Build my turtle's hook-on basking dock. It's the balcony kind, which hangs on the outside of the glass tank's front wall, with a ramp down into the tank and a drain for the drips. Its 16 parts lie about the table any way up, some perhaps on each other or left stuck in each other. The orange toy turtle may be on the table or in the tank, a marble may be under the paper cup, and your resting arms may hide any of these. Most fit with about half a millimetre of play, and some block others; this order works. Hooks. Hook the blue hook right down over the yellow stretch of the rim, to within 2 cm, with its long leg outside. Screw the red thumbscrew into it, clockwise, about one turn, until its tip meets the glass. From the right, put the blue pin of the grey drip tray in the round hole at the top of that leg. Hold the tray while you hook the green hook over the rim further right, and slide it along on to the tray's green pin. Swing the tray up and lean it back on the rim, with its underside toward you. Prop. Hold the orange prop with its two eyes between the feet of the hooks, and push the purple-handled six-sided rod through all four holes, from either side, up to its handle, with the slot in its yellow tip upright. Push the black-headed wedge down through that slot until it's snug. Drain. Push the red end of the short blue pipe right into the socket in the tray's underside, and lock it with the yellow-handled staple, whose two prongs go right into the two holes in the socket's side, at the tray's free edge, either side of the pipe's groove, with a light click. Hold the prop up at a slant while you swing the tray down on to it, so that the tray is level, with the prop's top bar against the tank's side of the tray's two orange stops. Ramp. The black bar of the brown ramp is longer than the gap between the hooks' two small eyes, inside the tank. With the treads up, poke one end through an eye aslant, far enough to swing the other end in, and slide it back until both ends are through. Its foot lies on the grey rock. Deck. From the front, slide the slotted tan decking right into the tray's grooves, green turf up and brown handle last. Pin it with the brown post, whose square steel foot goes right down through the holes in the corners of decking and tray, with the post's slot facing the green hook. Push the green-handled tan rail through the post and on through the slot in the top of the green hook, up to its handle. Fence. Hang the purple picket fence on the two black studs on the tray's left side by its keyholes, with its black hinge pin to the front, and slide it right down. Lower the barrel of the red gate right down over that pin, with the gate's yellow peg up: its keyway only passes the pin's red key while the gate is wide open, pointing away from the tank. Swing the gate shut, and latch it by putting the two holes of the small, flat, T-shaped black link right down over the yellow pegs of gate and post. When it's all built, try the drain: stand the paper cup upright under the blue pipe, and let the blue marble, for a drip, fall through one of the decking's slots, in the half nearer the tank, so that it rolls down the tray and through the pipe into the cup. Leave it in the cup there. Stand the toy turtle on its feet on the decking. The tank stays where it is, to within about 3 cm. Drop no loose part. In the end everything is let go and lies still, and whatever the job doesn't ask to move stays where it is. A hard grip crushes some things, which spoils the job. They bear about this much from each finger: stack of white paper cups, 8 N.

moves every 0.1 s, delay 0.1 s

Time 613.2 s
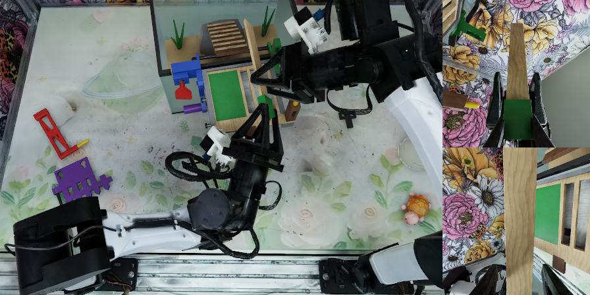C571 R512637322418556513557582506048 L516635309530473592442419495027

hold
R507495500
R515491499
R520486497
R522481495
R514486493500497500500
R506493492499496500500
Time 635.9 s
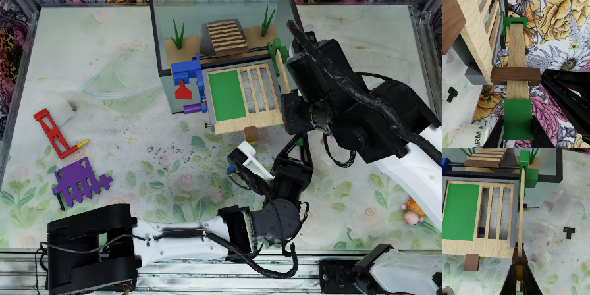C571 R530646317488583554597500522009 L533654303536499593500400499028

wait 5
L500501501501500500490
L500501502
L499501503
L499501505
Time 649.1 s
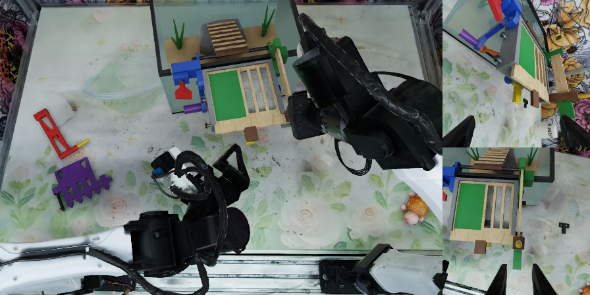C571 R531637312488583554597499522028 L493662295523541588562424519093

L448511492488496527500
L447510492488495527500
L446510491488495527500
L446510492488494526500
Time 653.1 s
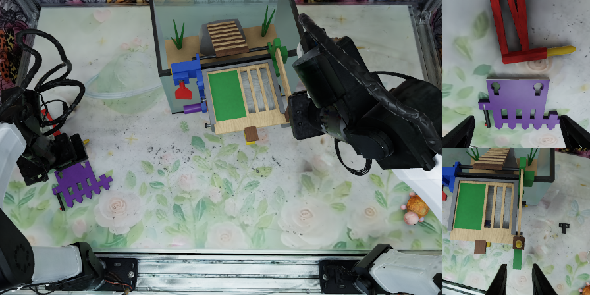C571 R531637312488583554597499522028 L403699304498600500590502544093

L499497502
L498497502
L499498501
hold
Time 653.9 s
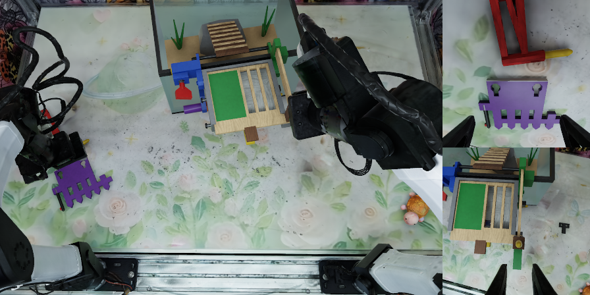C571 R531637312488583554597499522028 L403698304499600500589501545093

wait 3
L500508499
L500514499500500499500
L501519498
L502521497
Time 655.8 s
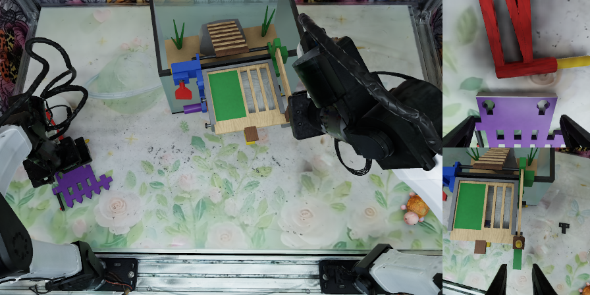C571 R531637312488583554597499522028 L403707304499600501589500545093

L501504497
L500502499
hold
hold
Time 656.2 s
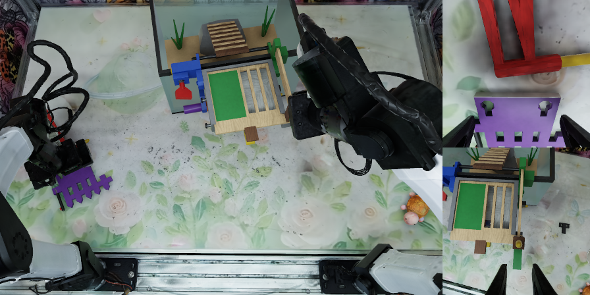C571 R531637312488583554597499522028 L403708304500600500589500545093

hold
hold
L501503500
L501506500
L501509500
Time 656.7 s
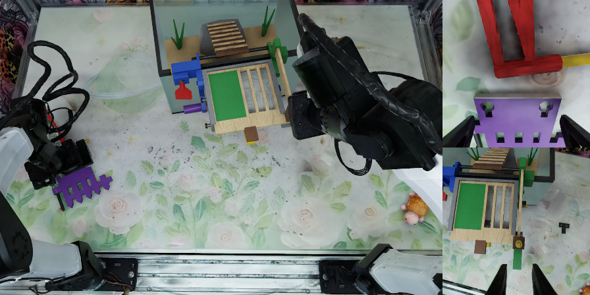C571 R531637312488583554597499522028 L403709303500600500589500545093

L500507500
L500504502
L500501502
L500500502
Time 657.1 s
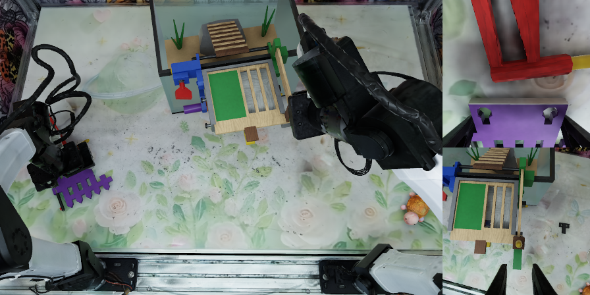C571 R531637312488583554597499522028 L403711303500600500589500545093

hold
hold
L500499501500501500460
L500500500500501500460
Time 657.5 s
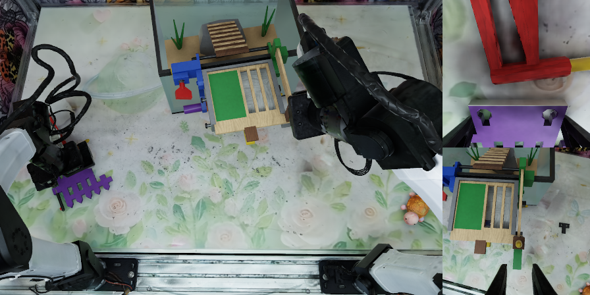C571 R531637312488583554597499522028 L403711303500600500589500545086

L500499500500500500460
L500499500500500500460
L500499500500500500460
L500490500
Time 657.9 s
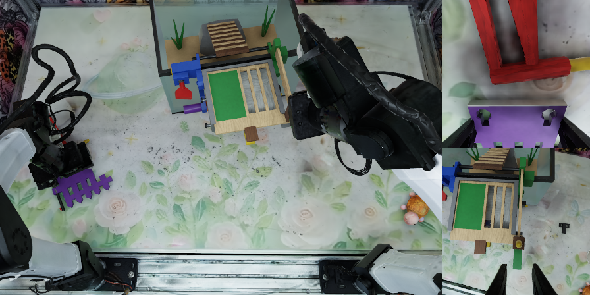C571 R531637312488583554597499522028 L403711303500600500589500545086

L500480500
L500465500
L500451502
L500459501
L501475497
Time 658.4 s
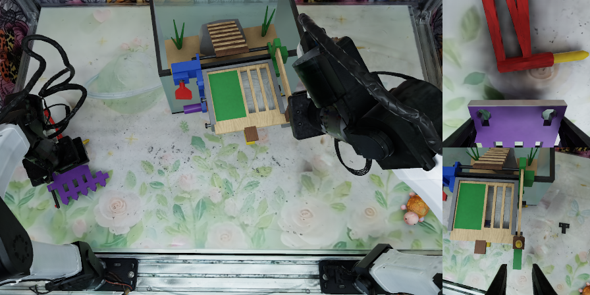C571 R531637312488583554597499522028 L403701305499600502590500545086

L503490493
L502494495
L501494498
L500494500
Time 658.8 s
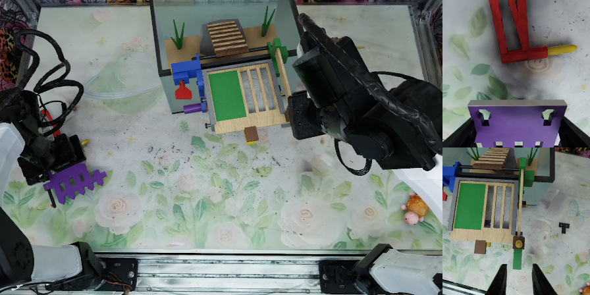C571 R531637312488583554597499522028 L403700303500600499590500545086

L500494501
L499494503
L499495503
L499497502
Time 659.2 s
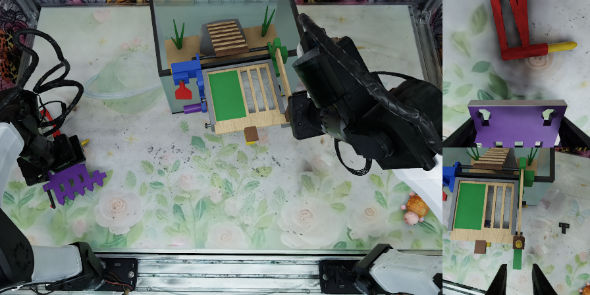C571 R531637312488583554597499522028 L403698303500600499590500545086

hold
hold
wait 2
R494494491504503502500 L513493502502496498490
R488487483507506505500 L527486504504492496490
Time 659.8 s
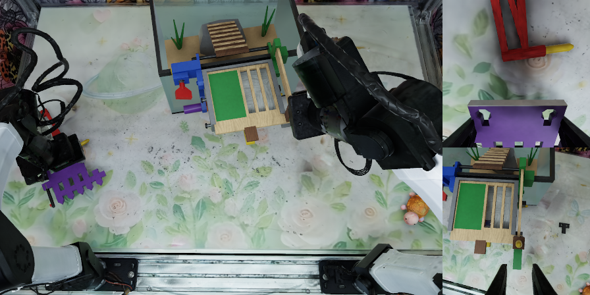C571 R530637312488583554597500523028 L404698303500600500589500545086

R485481478510509507500 L536480505506489494490
R489477481512512509506 L540478505506487492490
R493477484513514510506 L540479504505484490490
R494478486512515511500 L539480504503484490490
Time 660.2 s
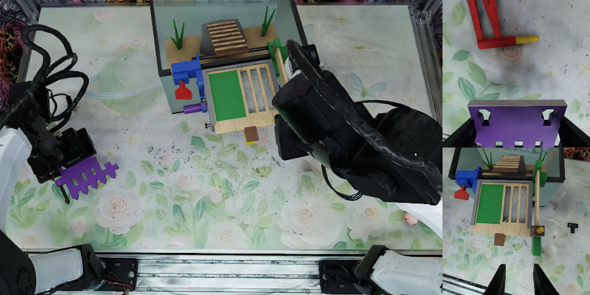C571 R523632303483577561598504521033 L415691305505600508586491551086

R494479488512515512500 L540480504502484489490
R494479489512514514500 L541479505502483488490
R494480490511514514500 L540480504502484488490
R494482492511513516500 L540479504501484487490
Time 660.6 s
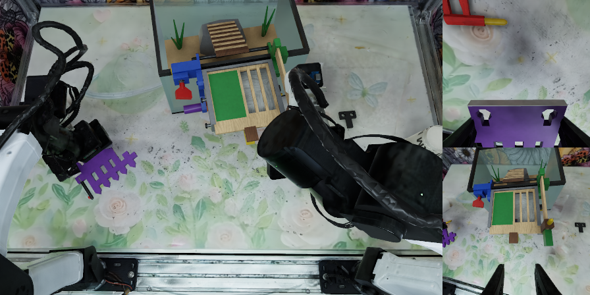C571 R518627296480569569598513515033 L428684306514598512578481560086

R493484495510513517500 L541478505500484487490
R493486496510512517500 L540479505499484487490
R491490499509511518500 L541478506498485486490
R490494501509511518500 L541478505497485485490
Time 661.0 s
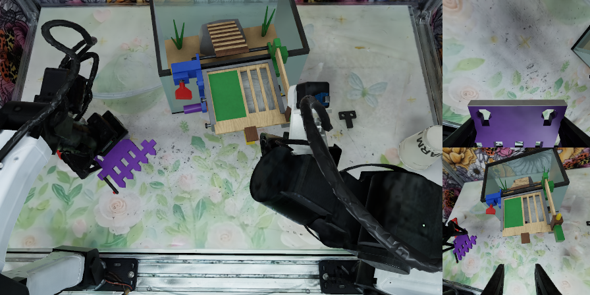C571 R514625292476561575596526510033 L440677307524596515568473568086

R490497503509510518500 L540478506497485486490
R488499505509510520500 L541479506496486485490
R487502507508510521500 L542480506494486485490
R487502508508509521500 L541482506493487485490
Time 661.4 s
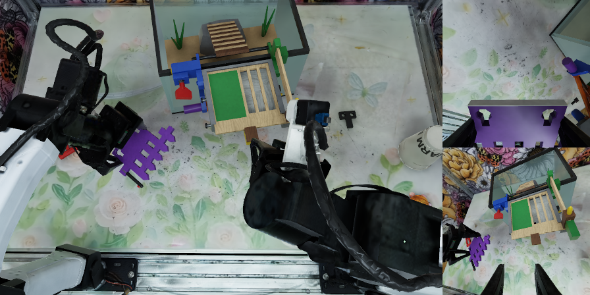C571 R511630292473553580592538506033 L452669307534592517556466575086

R485503509508509522500 L543482507491488485490
R484504509508508523500 L543481507490488485490
R484503508507508523500 L542481507490489485490
R484502508507508523500 L543481506489490485490
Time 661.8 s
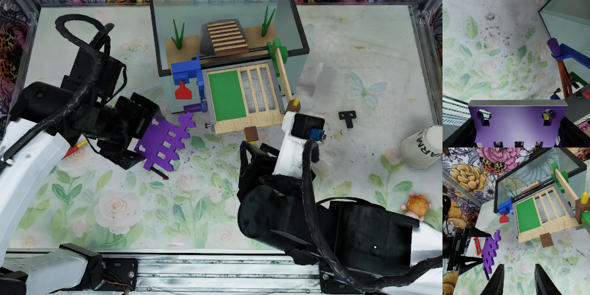C571 R507636293469545584586551504033 L464662309544589514545465582086

R484500508506508524500 L542482505488490486490
R486500508506507523500 L541483506488491487490
R490495506505506519500 L530489504491493490490
R492493505505506517500 L525491503491494491490
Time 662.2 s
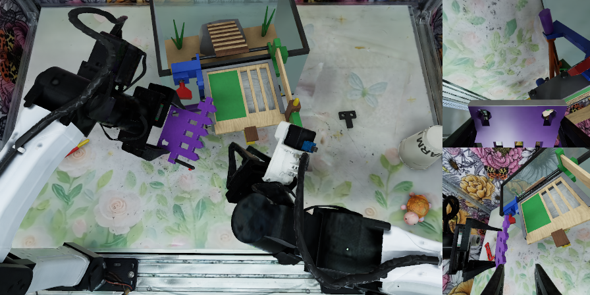C571 R502642295466537586577563503033 L475656310553584510535468588086

R493492505504506516500 L523492503492495492490
R495496504504505513500 L524491505492497492490
R496498504503505511500 L522493504493498493490
R496498504503504509500 L519495503493498494490
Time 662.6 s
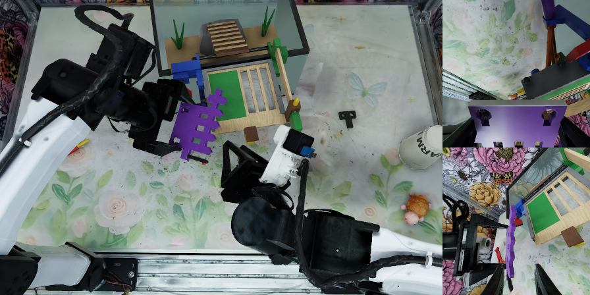C571 R500642295464531588570572503033 L480653310557582507530471591086

R497498503503504508500 L517497502494498495490
R497500503502504507500 L516497502495498495490
R497501503502504506500 L516497502495499495490
R497502503502504506500 L516497503495499495490
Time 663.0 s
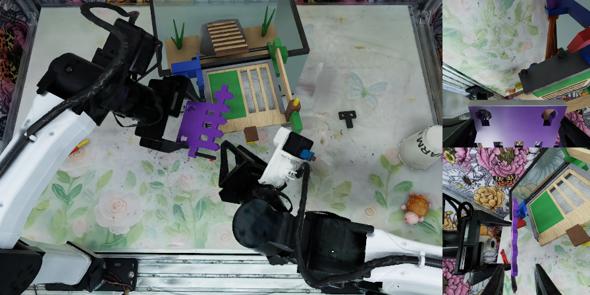C571 R499642296464528589565576503033 L483652310559581505527474593086

R497502503502504505500 L515498503496499495490
R498501502501503504500 L512500503497499496490
R499499502501503503500 L509501503497500497490
R500500502501503502500 L509501503498500497490
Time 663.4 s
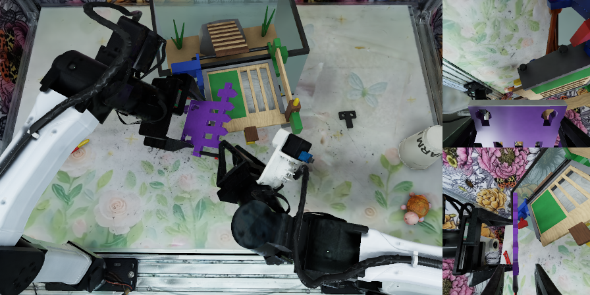C571 R499643296464526589562578503033 L484651310560580504526476593086

R501500502501503501500 L508501503498500497490
R501501502 L508501503498500497490
R501501502 L507501503
L506500503
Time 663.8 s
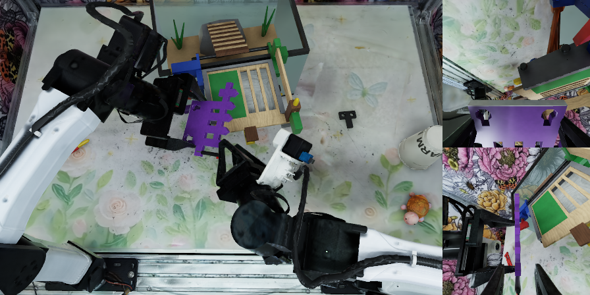C571 R499642296465525590562579502033 L486652310561579502525478594086

L504498502
L502498502
hold
hold
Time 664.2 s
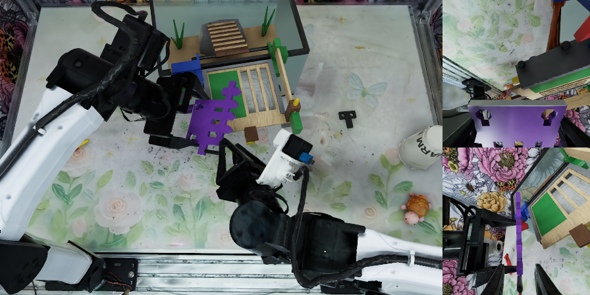C571 R499642297466524591562579502033 L487651311562578503525477594086

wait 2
R497502507500499499500
R494503514501498498500
R493504516501498498500
R492503516501497498500
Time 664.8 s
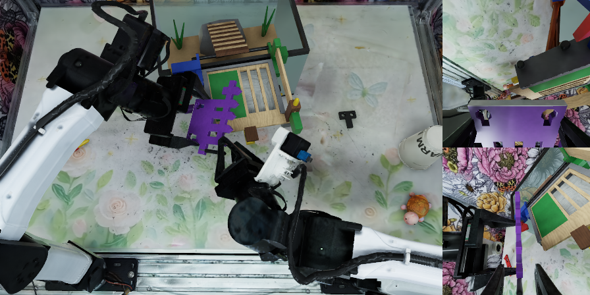C571 R498644299467525591562578501033 L487651311562578503525477594086

R491500512500496499500
R492499510500495499500
R492498509501495499500
R493496506501496500500
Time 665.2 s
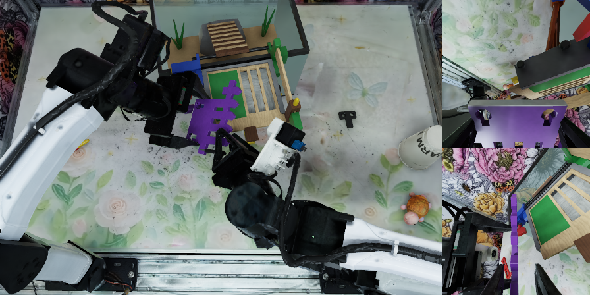C571 R497645303467525591563577502033 L487651311562578503525477594086

R493497506501496500500
R493499507500497499500
R493499508500497499500
R494498506
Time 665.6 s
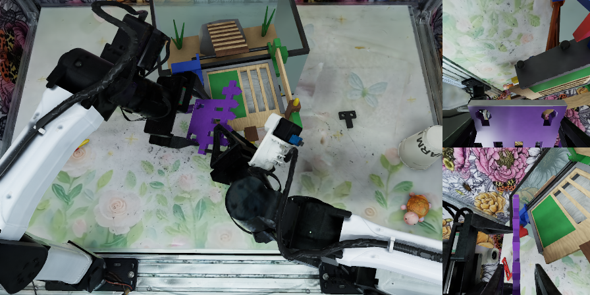C571 R496646305466525591564577502033 L487651311562578503525477594086

R494494503501497500500
R496492502501497501500
R496492502501497501500
R496493502
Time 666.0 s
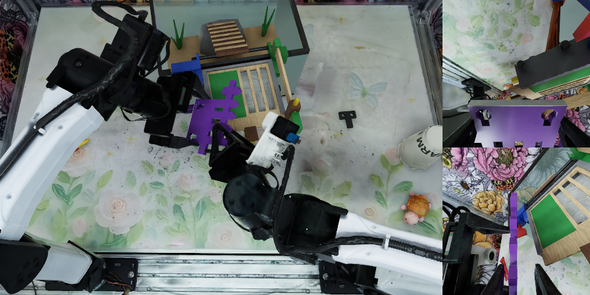C571 R496646305466526590564577503033 L487651311562578503525477594086

R497493502
R497493501
R498494500
R498494500
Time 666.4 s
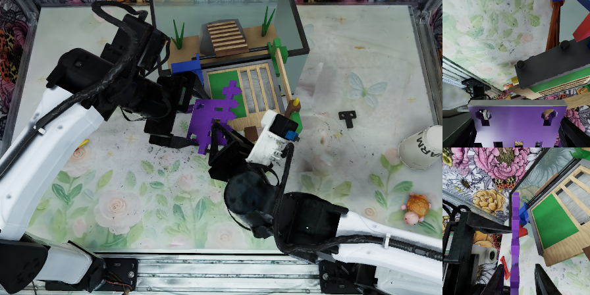C571 R495646306464526590565576504033 L487651311562578503525477594086

R499494501
R500495501
R501497500
hold
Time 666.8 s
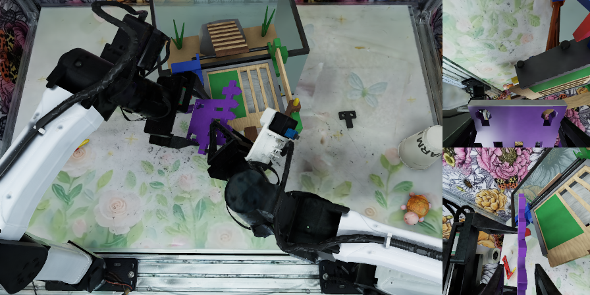C571 R495645306463525590564577505033 L487651311562578502525477594086

hold
hold
R501500500500501500467
R501500500500501500467
R501500500500501500487
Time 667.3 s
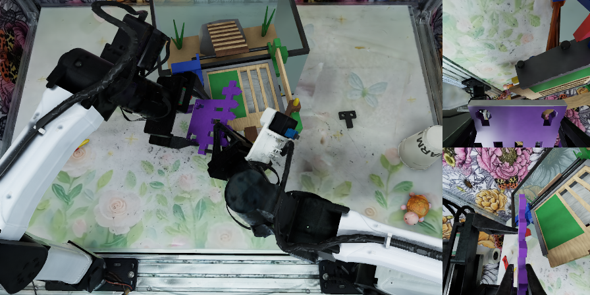C571 R495645306464525590564577504007 L487651311562578503525477594086

R500500500500500501494
R500500500500500501494
R500500500500500500494
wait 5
L499501499500500500514
L499501499500500500506
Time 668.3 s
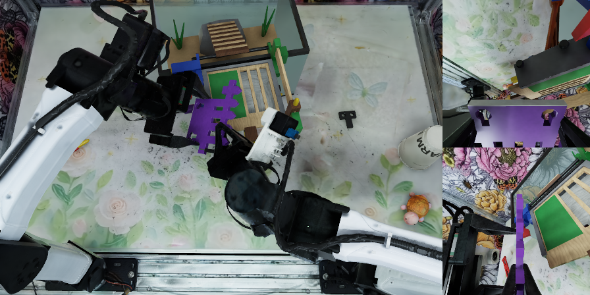C571 R495645306464525590564577504007 L487651311562578503525477594086

L499501499500500500505
hold
hold
hold
L494494498
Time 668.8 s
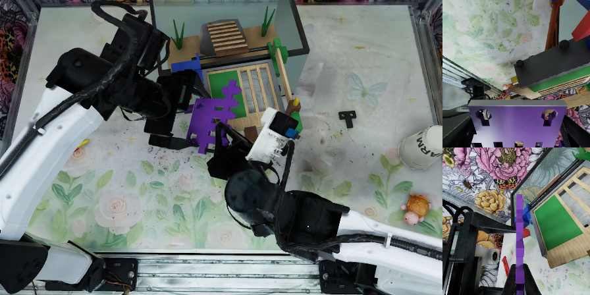C571 R495645306464525590564577504007 L487651311562578503525477594091

L489487498
L485479498
L483473499
L488479497
